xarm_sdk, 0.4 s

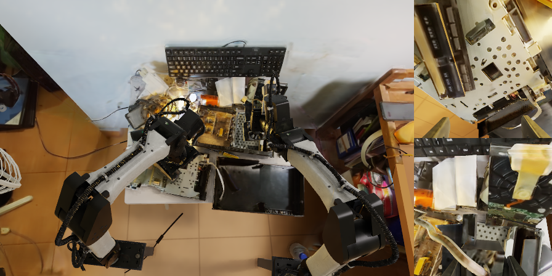R 482 -129 153, 71 17 -68, 17 -98 -6, 42. L 284 114 113, -3 -8 -100, 76 -65 3, 67. Camera 44 21 926, 39 2 -92, 10 -100 2
right.set_servo_cartesian([482.1, -129.1, 152.9, -174.7, -46.9, 5.9])
right.set_gripper_position(378)
left.set_servo_cartesian([283.6, 114.0, 112.6, 178.3, 4.4, 49.0])
left.set_gripper_position(602)

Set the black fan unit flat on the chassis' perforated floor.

right.set_servo_cartesian([481.2, -129.5, 110.3, -175.7, -38.0, -2.6])
right.set_gripper_position(0)
left.set_servo_cartesian([280.5, 144.1, 117.2, 177.9, -5.5, 53.5])
left.set_gripper_position(594)
